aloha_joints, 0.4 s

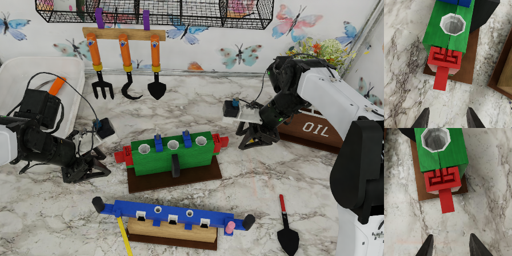R joints 6 128 109 -73 -29 -84, 416 -183 92, -6 49 -87, 100 0 -6, 43. L joints -8 99 63 -35 35 53, 341 161 90, 19 -61 -77, -93 -36 6, 43. Camera 1 -4 698, 59 -7 -80, -3 -100 6
[-0.147, 1.725, 1.099, -0.605, 0.617, 0.920, 0.45, 0.099, 2.235, 1.910, -1.275, -0.498, -1.471, 0.45]

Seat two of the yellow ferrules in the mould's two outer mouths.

[-0.160, 1.569, 0.881, -0.240, 0.423, 0.487, 0.46, 0.026, 2.085, 1.646, -0.920, -0.505, -1.162, 0.46]
